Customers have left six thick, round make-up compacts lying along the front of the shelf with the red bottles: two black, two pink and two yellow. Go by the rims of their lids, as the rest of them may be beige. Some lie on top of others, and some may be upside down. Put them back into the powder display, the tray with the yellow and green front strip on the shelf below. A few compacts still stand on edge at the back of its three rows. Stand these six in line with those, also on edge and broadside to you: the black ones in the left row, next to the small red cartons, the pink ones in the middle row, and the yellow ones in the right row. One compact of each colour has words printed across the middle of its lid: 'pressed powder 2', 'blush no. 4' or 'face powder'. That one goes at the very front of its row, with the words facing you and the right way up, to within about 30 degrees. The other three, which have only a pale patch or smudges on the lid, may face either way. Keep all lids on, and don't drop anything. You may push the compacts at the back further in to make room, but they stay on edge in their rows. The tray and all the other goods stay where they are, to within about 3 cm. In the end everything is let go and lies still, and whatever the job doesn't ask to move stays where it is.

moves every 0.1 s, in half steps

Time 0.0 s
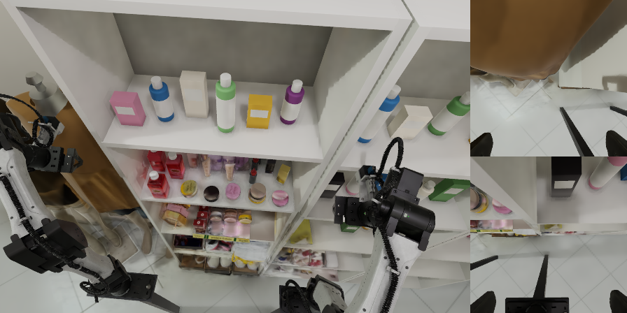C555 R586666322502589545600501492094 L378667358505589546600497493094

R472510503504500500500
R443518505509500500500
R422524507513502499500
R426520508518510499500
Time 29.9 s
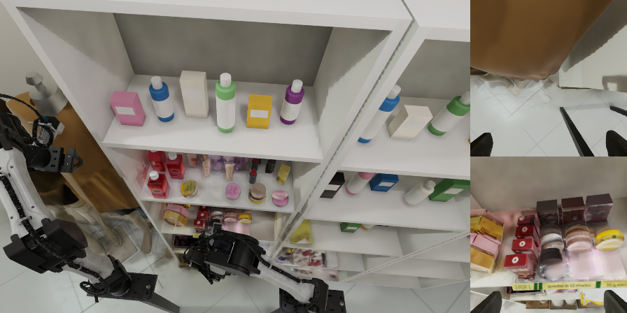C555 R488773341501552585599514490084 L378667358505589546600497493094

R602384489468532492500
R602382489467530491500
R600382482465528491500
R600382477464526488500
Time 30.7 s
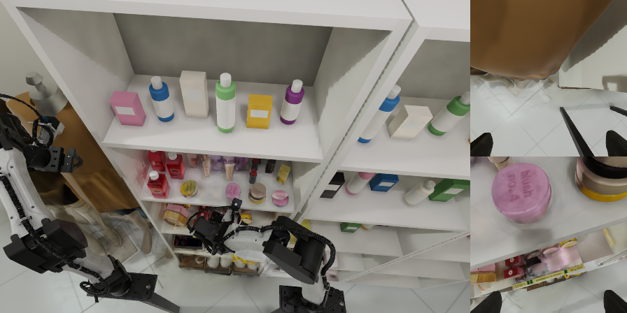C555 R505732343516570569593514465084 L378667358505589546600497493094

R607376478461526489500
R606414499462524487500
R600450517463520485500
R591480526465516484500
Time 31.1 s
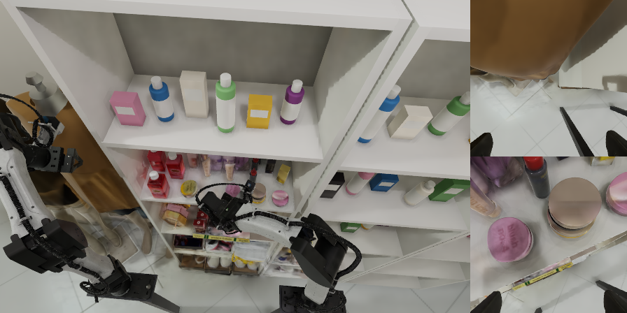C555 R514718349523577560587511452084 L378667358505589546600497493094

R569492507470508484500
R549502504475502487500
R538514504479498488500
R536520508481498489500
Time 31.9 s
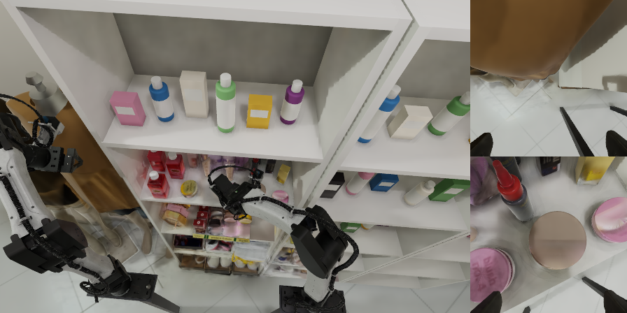C555 R522719357528580553587502451084 L378667358505589546600497493094

R517504510492500499500
R517506510492502499500
R518506508492502499500
R516506503492500499500
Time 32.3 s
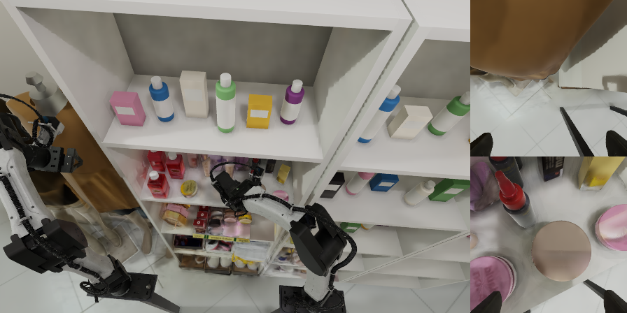C555 R523720359528580553587502451084 L378667358505589546600497493094

R514504498492500499500
R513502495492502499500
R514502493492502499500
R515504491492502499500
R515504491492502499500
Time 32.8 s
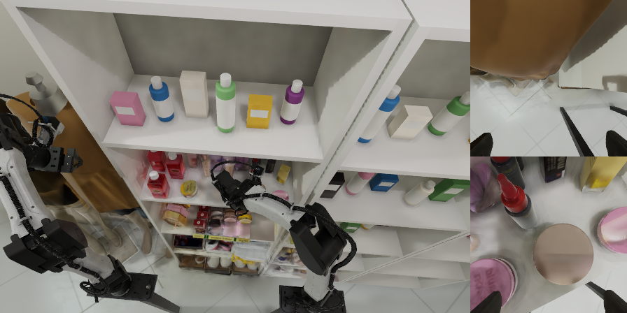C555 R523720360528580553587502451084 L378667358505589546600497493094

R515502491492502499500
R510502492492502499500
R508500493495500498500
R506500492
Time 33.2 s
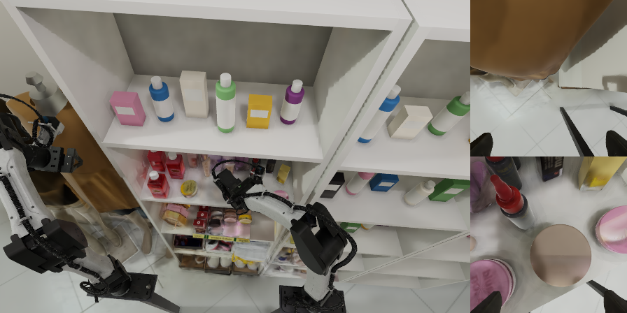C555 R524720360527581551587502450084 L378667358505589546600497493094

R505500494
R504500495
R503500497
hold
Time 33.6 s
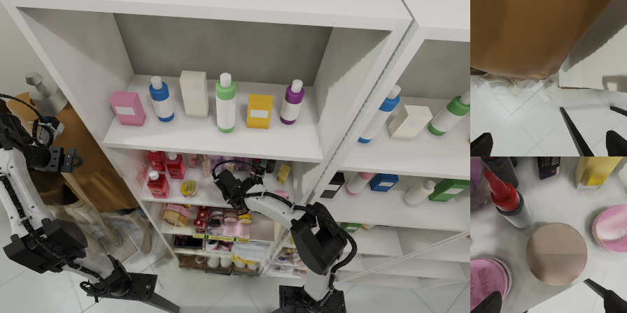C555 R524720360528582550587500450084 L378667358505589546600497493094

hold
hold
R511510514497500503500
R520518524493500506500
R525524531490500507500
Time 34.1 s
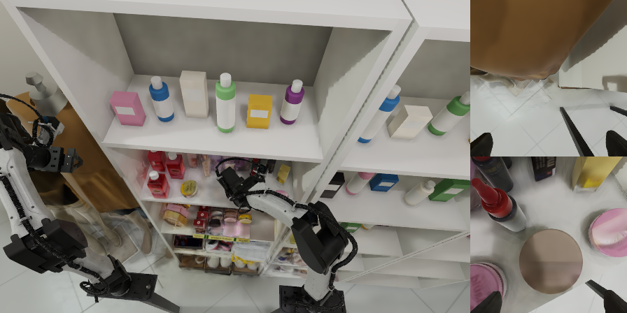C555 R527721361529583547586499450084 L378667358505589546600497493094

R513522525493500506500
R499526522498496505500
R490526522500496504500
R493524525505498504500
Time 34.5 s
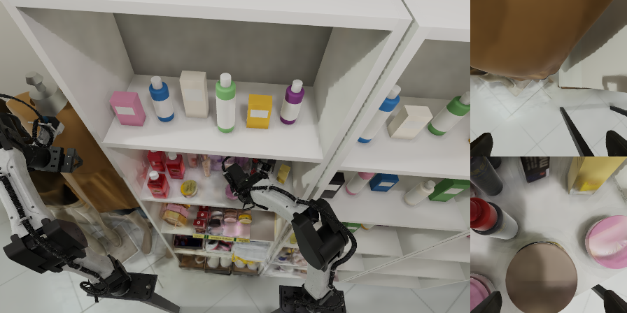C555 R530723363528585544586497450084 L378667358505589546600497493094

R497524525
R497522525
R498524523
R499526522
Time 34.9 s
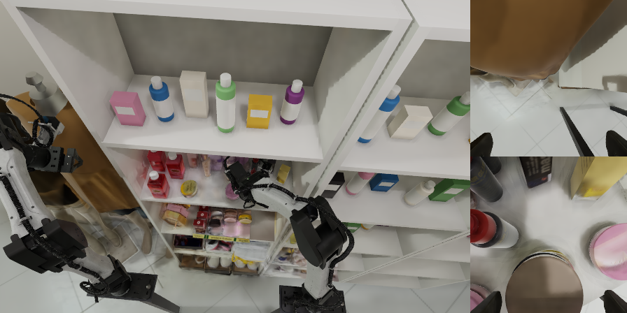C555 R531725365528585545586498450084 L378667358505589546600497493094

R498526519
R496522514
R494518508
R495516506
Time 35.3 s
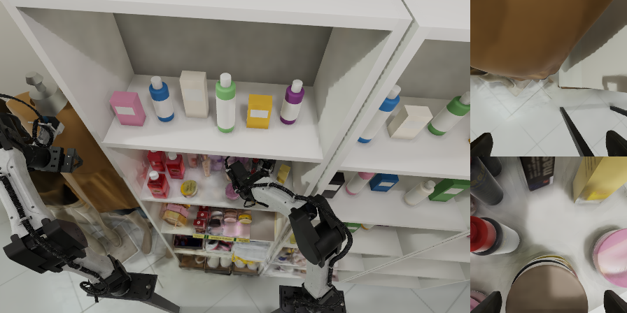C555 R531726367528585545586498450084 L378667358505589546600497493094

R495516506
R495516506
R497516503
R499512502
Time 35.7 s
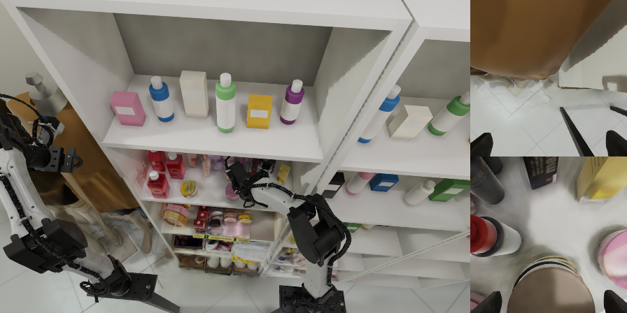C555 R530728367527585546587499450084 L378667358505589546600497493094

R499504502
hold
hold
hold
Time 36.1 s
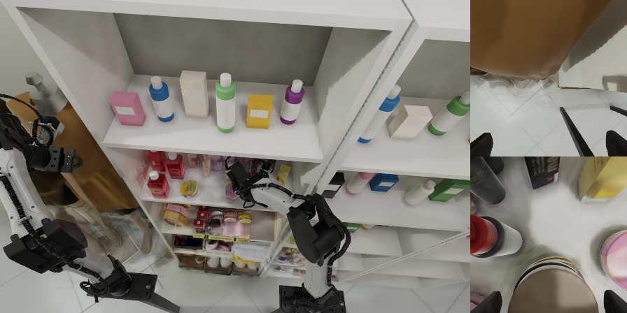C555 R530728368527585546587500450084 L378667358505589546600497493094

hold
R501500498498500499495
R501500498498500499495
R501500498498500499495
R500500500500500500495
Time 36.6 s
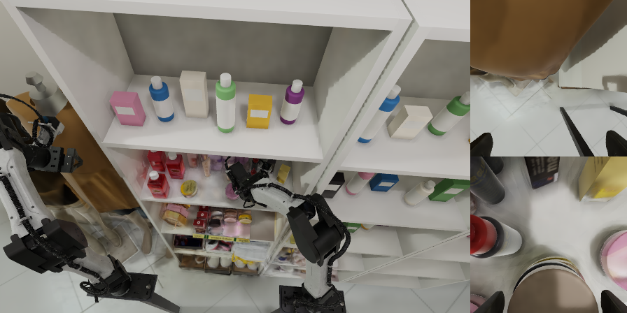C555 R530728368527585546587500450079 L378667358505589546600497493094

R500500500500500500495
R501500498500500500495
R501500498500500500495
R500500500500500500495
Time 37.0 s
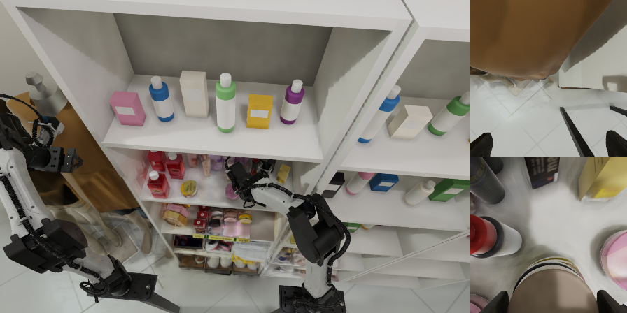C555 R530728368527585546587500450071 L378667358505589546600497493094

R500498500500500500495
R500500500500500500495
R500500500500500500495
R500498500500500500495
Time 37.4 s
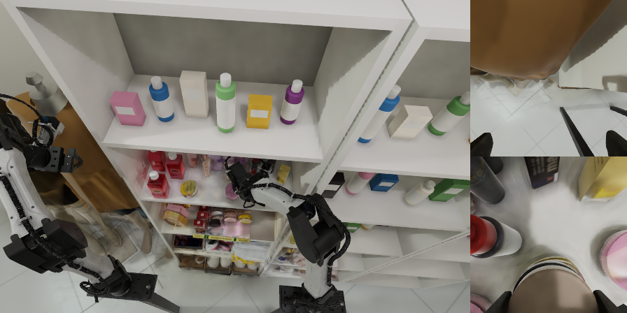C555 R530728368527585546587500450065 L378667358505589546600497493094

R500498500500500500495
R500500500500500500495
R500500500500500500495
R500500500500500500495
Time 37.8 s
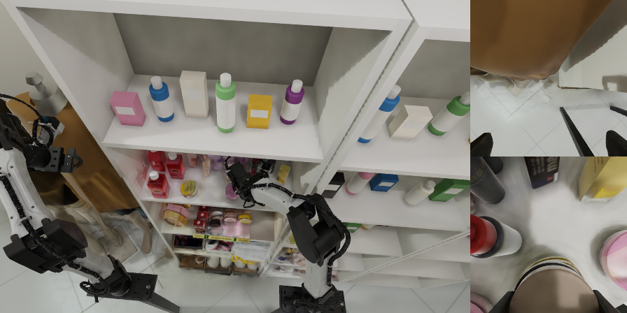C555 R530728368527585546587500450061 L378667358505589546600497493094

R500498500500500500495
R500500500500500500508
R489478486
R477458472503498503500
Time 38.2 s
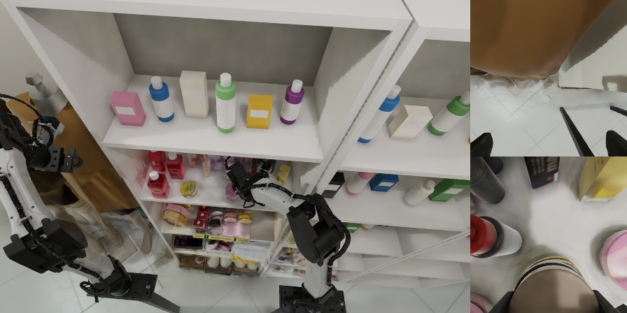C555 R530728367527585546587500450061 L378667358505589546600497493094

R467436461505498504500
R460416453506498505500
R442422449506498505500
R432438452506498505500
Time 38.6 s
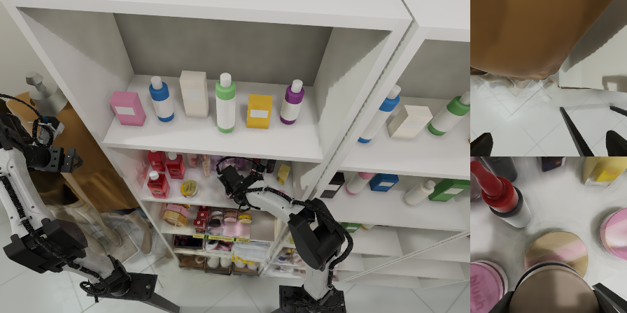C555 R523723361525586545589499454061 L378667358505589546600497493094

R433460450502500501500
R430474460497492501500
R425482477493484501500
R426494484491480500500
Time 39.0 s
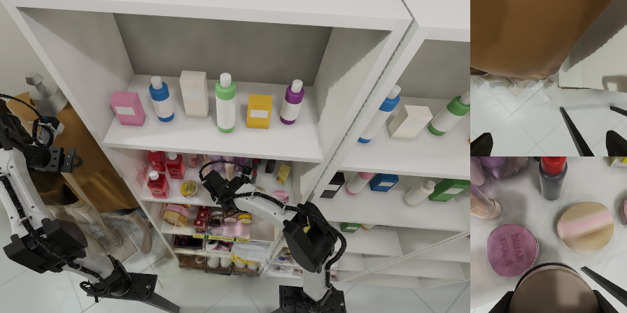C555 R513720357521586546591500459061 L378667358505589546600497493094

R418498487488476501500
R412498486487470501500
R415496490487470501500
R415500490487466501500
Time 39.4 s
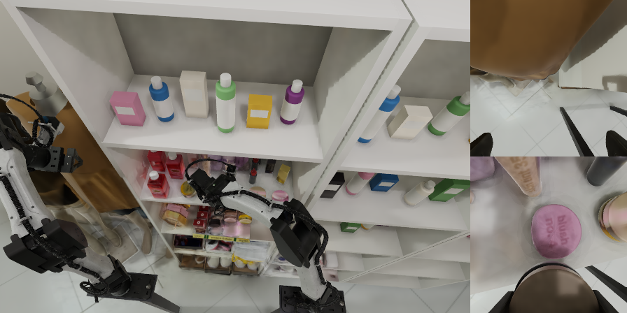C555 R500721357513589544595501470061 L378667358505589546600497493094

R417504489487466501500
R421506486487466501500
R443504485489476500500
R461514485492482499500
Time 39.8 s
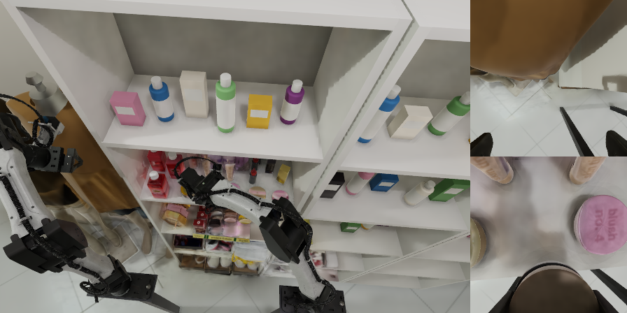C555 R488723357506591540599501483061 L378667358505589546600497493094

R474522488494486499500
R475528491496488500500
R475528493497490501500
R474524495499490502500
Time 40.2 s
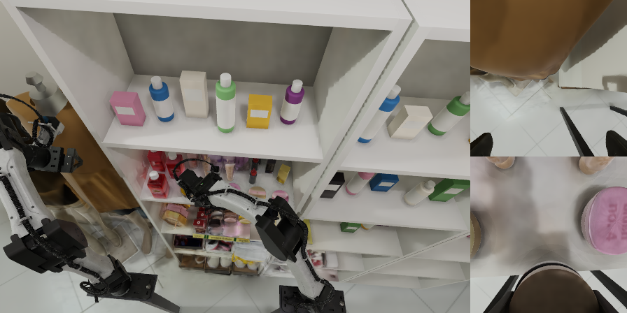C555 R487727357506593537599498488061 L378667358505589546600497493094

R474522495501492503500
R476520496500492504500
R476522496500492504500
R476524494501492503500
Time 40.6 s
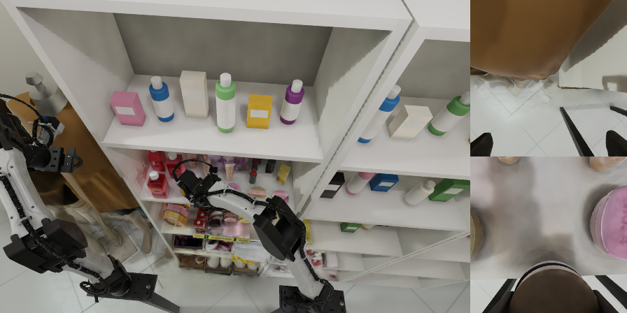C555 R486729357505593537599499490061 L378667358505589546600497493094

R478524495501494503500
R481518494
R481512494
R482506492
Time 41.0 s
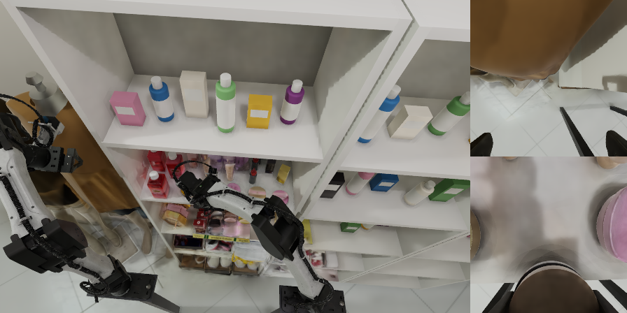C555 R486731357504593537600499491061 L378667358505589546600497493094

R484506493
R484506493
R484506493
R486506492
